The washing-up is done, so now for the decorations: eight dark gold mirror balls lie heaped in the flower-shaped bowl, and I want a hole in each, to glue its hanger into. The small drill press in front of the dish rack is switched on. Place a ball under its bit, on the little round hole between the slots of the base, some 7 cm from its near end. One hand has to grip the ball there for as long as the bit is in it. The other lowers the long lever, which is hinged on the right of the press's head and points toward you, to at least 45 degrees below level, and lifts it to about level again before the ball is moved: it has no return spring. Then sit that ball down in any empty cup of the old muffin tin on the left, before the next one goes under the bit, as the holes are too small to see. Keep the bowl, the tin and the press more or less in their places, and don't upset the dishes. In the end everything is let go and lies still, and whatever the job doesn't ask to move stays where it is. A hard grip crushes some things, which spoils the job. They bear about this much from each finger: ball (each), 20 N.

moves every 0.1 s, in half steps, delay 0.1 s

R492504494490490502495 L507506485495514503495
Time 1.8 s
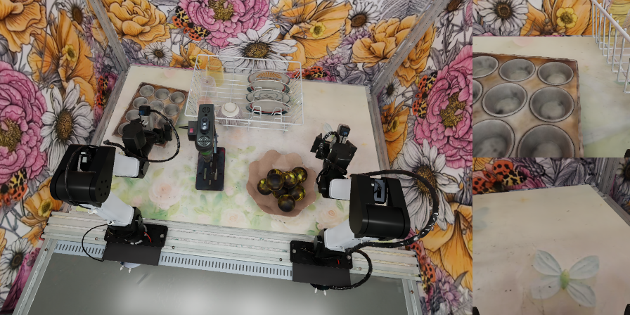C563 R592702369531529590595498468093 L429700392515528595599500484093

R486506486481482507495 L513512472490526505495
R483494480479478509495 L518512463491534508495
R483478480484478507495 L518510457492536506495
R480474483486478507495 L522512456492538506495
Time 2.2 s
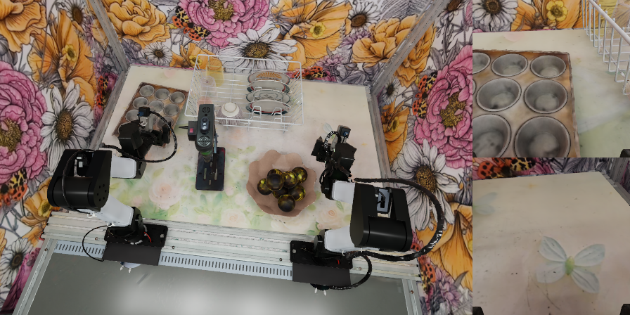C563 R591702366524537590597499475087 L429700390523532592597501476086

R480472486485480505495 L523514454492538506500
R472460474484476507495 L527512444491544508500
R463446463481472507495 L530512431491552508500
R452444451478470505495 L535512422492558506500
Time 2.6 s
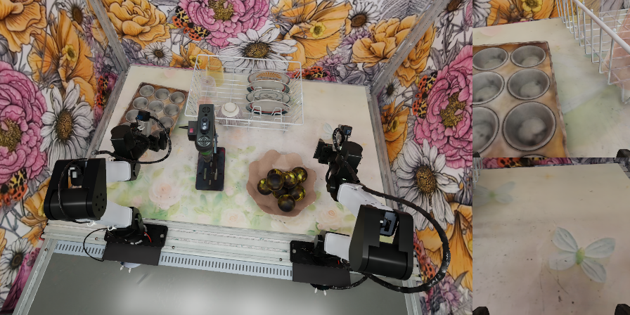C563 R588697362514544589599501485080 L430701384536535587592503461083

R444454445475470502495 L541516414492562506500
R439476435470472501495 L550522411492566504500
R436488430466472500495 L554522409492566501500
R430490428464472499500 L554520412494566498500
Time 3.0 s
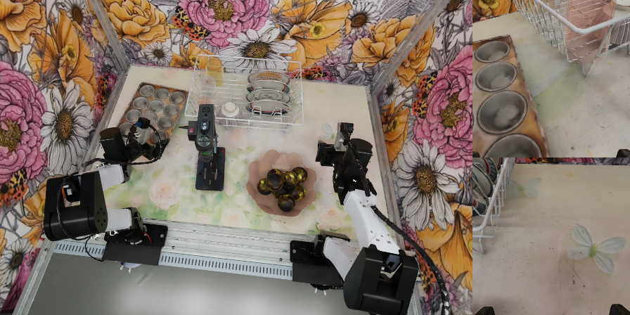C563 R581688355502551586600501497073 L433701374554539575580506440083

R432486429466472497500 L553512413495566496500
R434488426465472494500 L554504418501566493500
R438490421465474494500 L556498419503566490500
R441494418465476491500 L558502416502564486500
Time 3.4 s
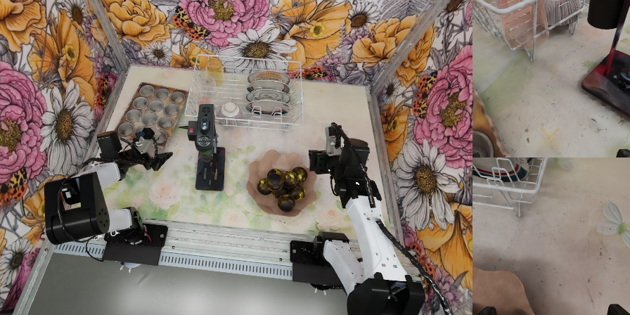C563 R570686346490563577599500512072 L440704364572541556559506420083

R445494419464478490500 L560504414499562483500
R448494422465478489500 L560502417498560480500
R453494423468480488500 L564500418498558477500
R457494427471482488500 L563496423498552477500
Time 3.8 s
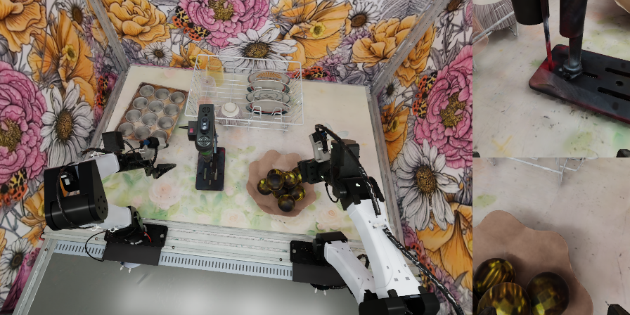C563 R559684335481574564596500528072 L447706355585540534535506406083

R465496433474486491500 L557492430497544476500
R476494445478490492500 L546488442495536478500
R489494464484498494500 L532484459494524479500
R493494471487498494500 L520482470494514482500
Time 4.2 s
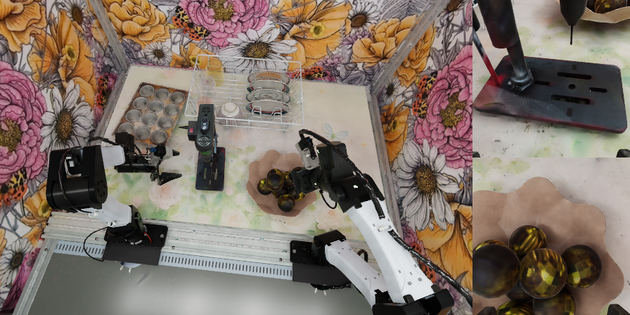C563 R552683327477582553592500539072 L454708347592536514513506401083

R492492475490498494500 L514480478493506484500
R489490475491496495500 L513480482490504484500
R490490478491498495500 L511482483490502484500
R494490482493498496500 L510482485489502485500
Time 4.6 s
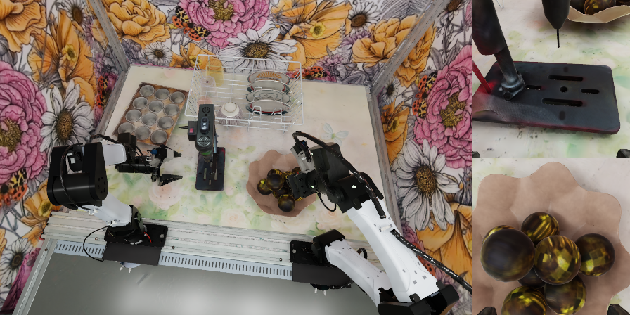C563 R549684323477585548590501543072 L455708346593535512510507401083

R496488483493500496500 L509484487490500487500
R496490483493498496500 L506490490491500489500
R493488484494498498500 L505494494494500495500
R498488487 L501498496
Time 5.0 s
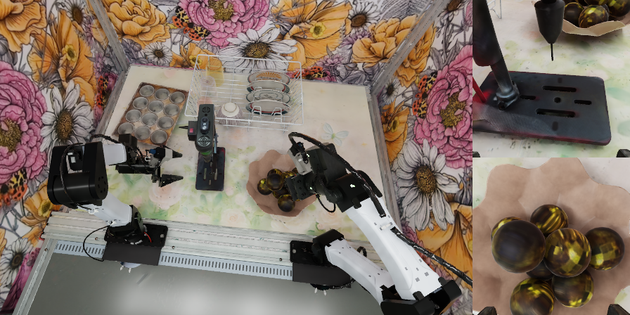C563 R547684321477587544589501545072 L456706344595530510509504401083

R501490493
R504488495
R504488498
R504488498
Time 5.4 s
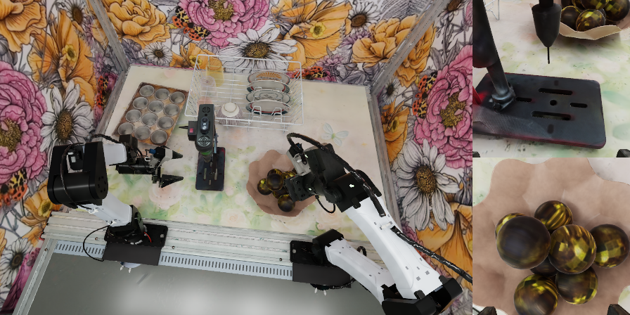C563 R547684320477588542589502545072 L456706343595529509509502400083

R504488498
R503490500
R503494497
hold
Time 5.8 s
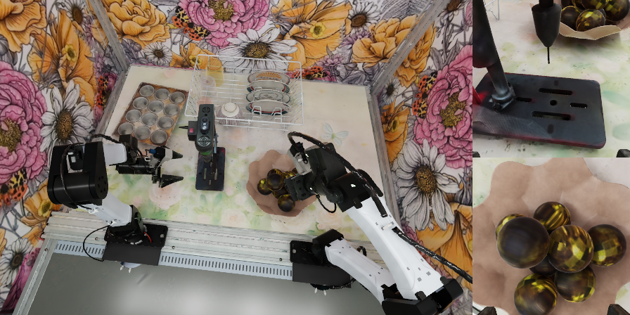C563 R547682320477587543589501545072 L456706343595529509509502400083

hold
hold
hold
hold
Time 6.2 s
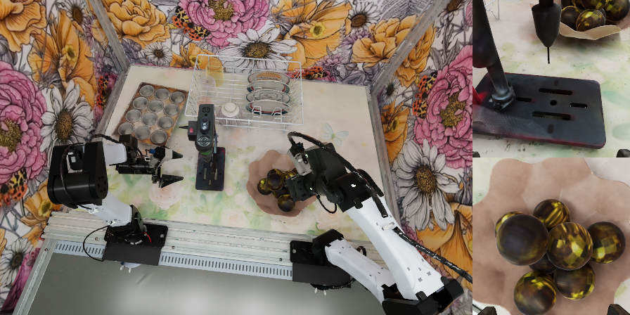C563 R547682320478588542590501545071 L456706343595529509509502400083

R491504508507492495500
R483508514512484492500
R470518519519474487500
R465530523524466484500
R462546520524460481500
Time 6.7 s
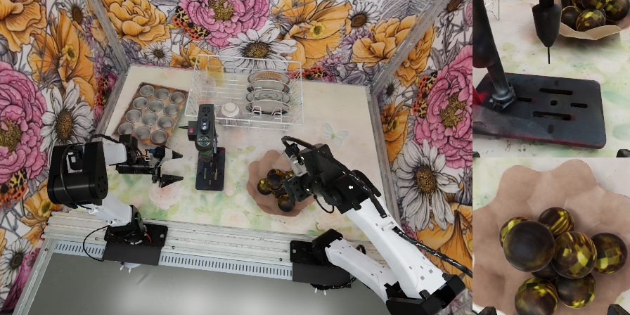C563 R544682320477586545585496552071 L456706344595529509509502400083

R461550522525456480500
R461550527527456478500
R461550530529456478500
R469552534527460478500
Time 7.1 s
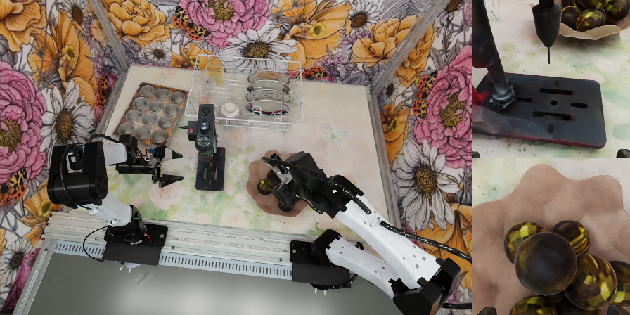C563 R538690322476585547570482569071 L456706344595529509509502400083

R475554536527464481500
R482550537521472484500
R487548534517476486500
R492540528513484490500
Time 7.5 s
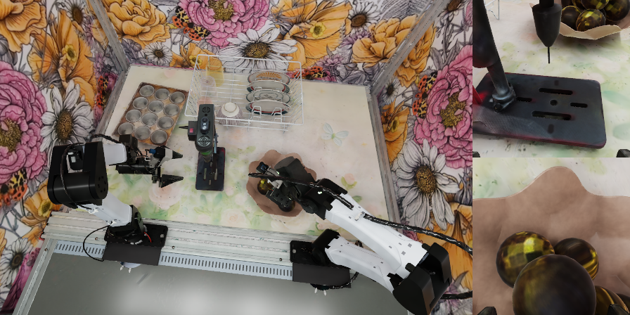C563 R535699326476584550556470578071 L456706344595530509509502400083

R499540520509488492500
R502528513507492495500
R504520508504496498500
R505512507504498498495
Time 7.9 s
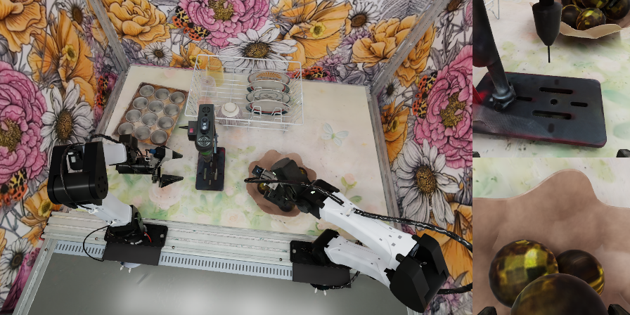C563 R533703328476583551549466580071 L456706344595530509509502400083

R505514504501500498495
R507516501501500498495
R507516501501500498495
R507512501501500498495
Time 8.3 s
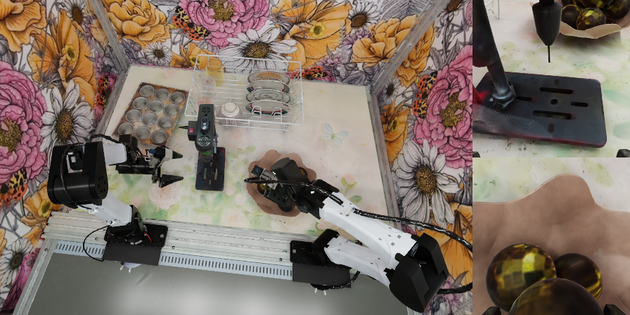C563 R533704328476582551548465580064 L456706344595530509509502400083

R503504503501500498495
R500500503500500500495
R502500501500500500495
R502500501500500500495
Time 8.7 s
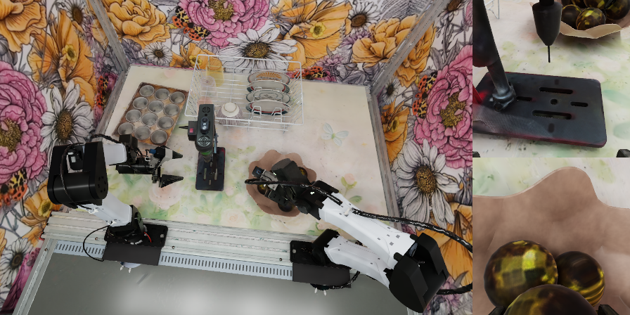C563 R534704328476582551548464580058 L456706344595530509509502400083

hold
hold
hold
R496492499500504506500
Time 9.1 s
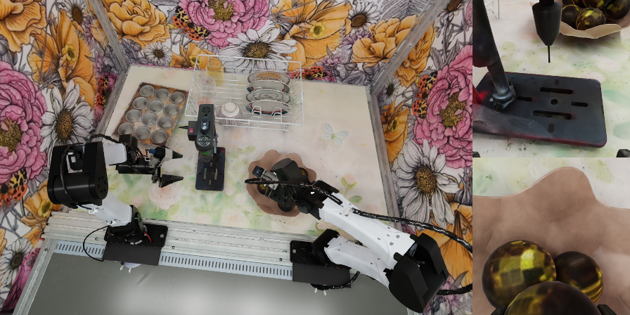C563 R534704329476582552548464580057 L456706344595530509509502400083

R490484499501506511500
R480466499506508521500
R470450501511508528500
R462434502513508534500
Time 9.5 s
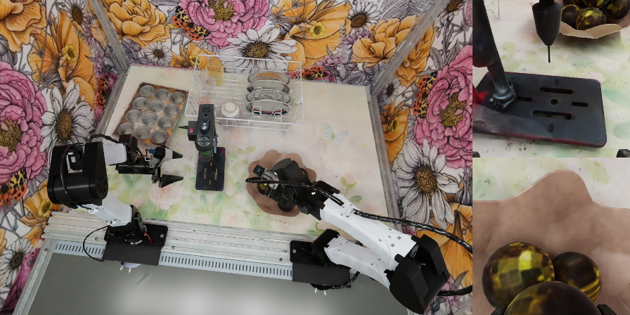C563 R533703329474581553552465578057 L456706344595530509509502400083

R455428501514508539500
R452422501514508539500
R448416503515506541500
R461430506512506532500
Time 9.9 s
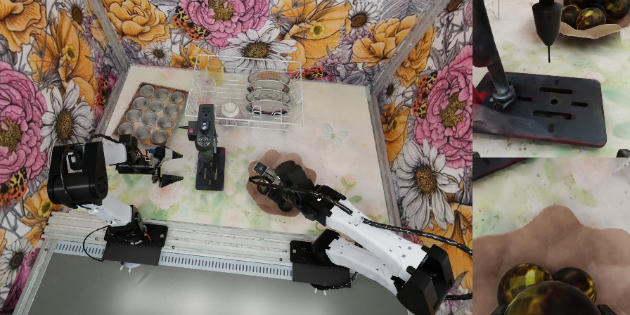C563 R529696328465573559559468574057 L456706344595530509509502400083

R471444509511506525500
R479456509507504516500
R484462507508502512500
R485464508507502511500
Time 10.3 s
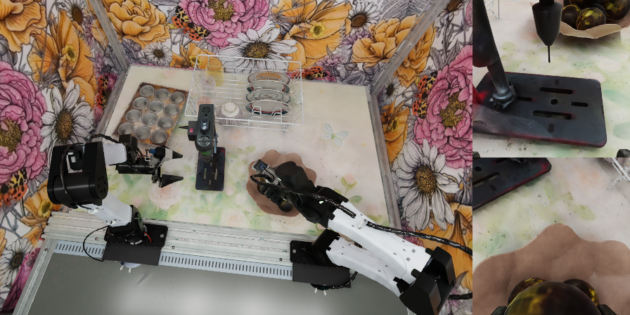C563 R527693328461569561563472572057 L456706344595530509509502400083

R485464508508500509500
R486466507508500509500
R490478505505500507500
R496490502
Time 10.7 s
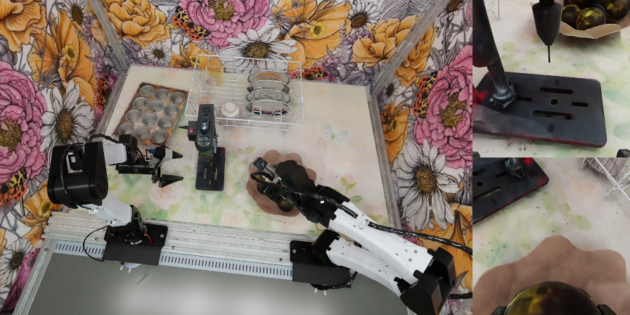C563 R525689329459566563564472571057 L456706344595530509509502400083

hold
hold
hold
R486498507508506506500
R473494514514514514500
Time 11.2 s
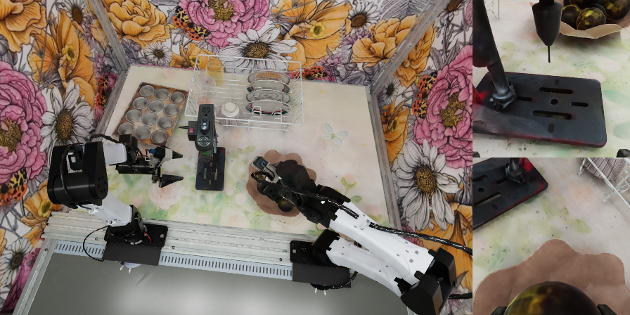C563 R525688329458565563565472571057 L456706344595530509509502400083

R450504513520518522500
R438524511520522525500
R435540502519524527500
R433536501519528530500
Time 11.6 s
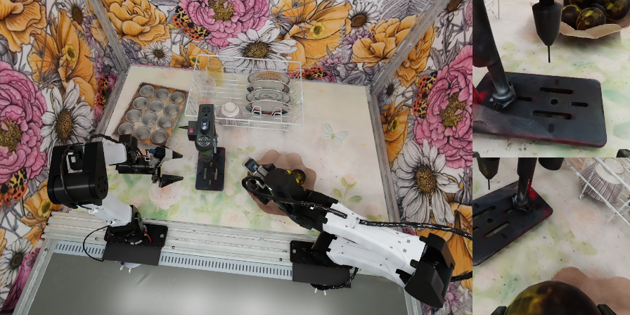C563 R515689328455555570569472567057 L456706344595530509509502400083

R435524502522530532500
R438518502523530535500
R441520502523530535500
R442522500521528537500
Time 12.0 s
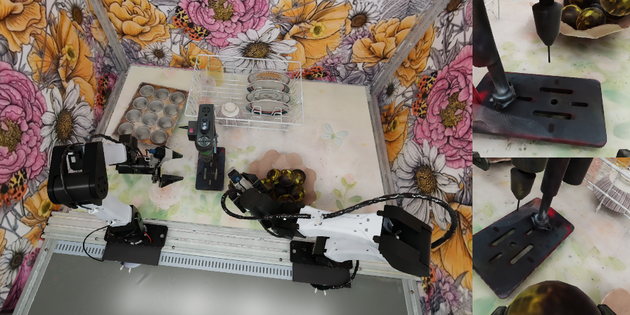C563 R501696326455544577577475559057 L456706344595530509509502400083

R442526503518524534500
R441524508516520534500
R458508512512516529500
R462500523511514530500
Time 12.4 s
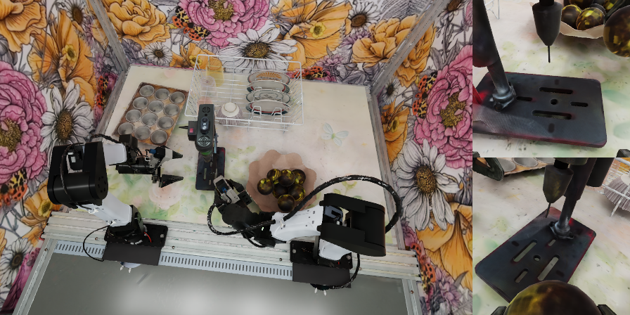C563 R490704324457534583583480551057 L456706344595530509509502400083

R470502532508514531500
R473516535508512525500
R486516525504510517500
R498508527503508515500
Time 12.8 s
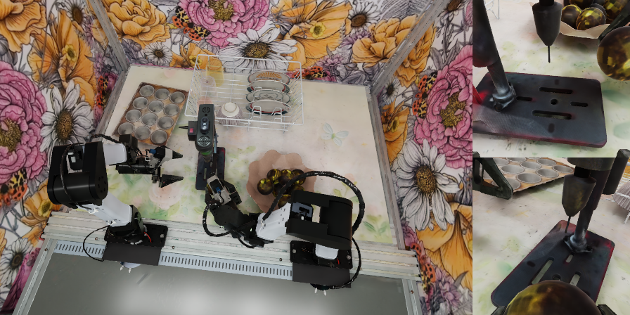C563 R483708327456526586587489548057 L456706344595530509509502400083

R501504530503506515500
R504512532501506511500
R504522527500504506500
R500520518499500504500
